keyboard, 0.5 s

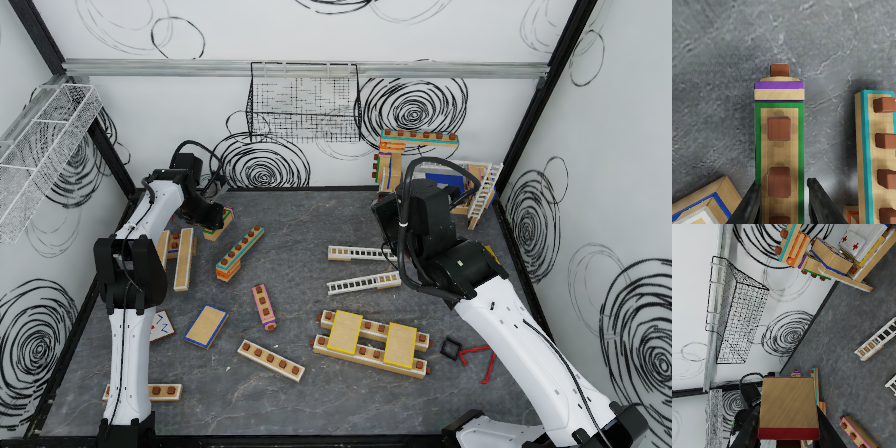R 95 532 485, -23 42 88, 38 87 -31, 31. L -325 830 685, 15 94 29, 94 -4 -35, 32. Camera 897, 1 77 64, 100 -1 0

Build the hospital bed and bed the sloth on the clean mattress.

R> x31 L> a77 r16 s26 i4 q22 x32
